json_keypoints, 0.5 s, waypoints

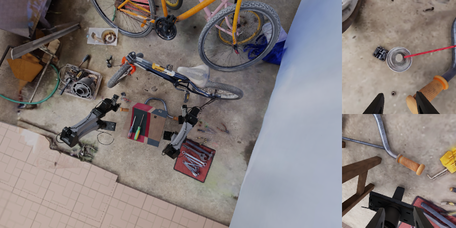R 163 -354 272, 4 25 -97, 20 -95 -23, 41. L 220 233 156, 51 -22 -83, -39 -92 0, 45. Camera 99 -269 1445, 8 1 -100, 17 -99 1
{"right": {"points": [157.7, -384.3, 388.4, 156.7, -325.6, 279.4, 169.2, -383.3, 265.2]}, "left": {"points": [158.5, 258.9, 255.6, 207.6, 202.8, 156.2, 232.6, 262.5, 155.9]}}

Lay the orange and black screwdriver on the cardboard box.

{"right": {"points": [149.9, -461.1, 313.1, 164.5, -427.6, 194.7, 133.1, -479.9, 191.8]}, "left": {"points": [158.8, 258.2, 256.0, 208.1, 202.0, 156.5, 233.5, 262.7, 156.5]}}
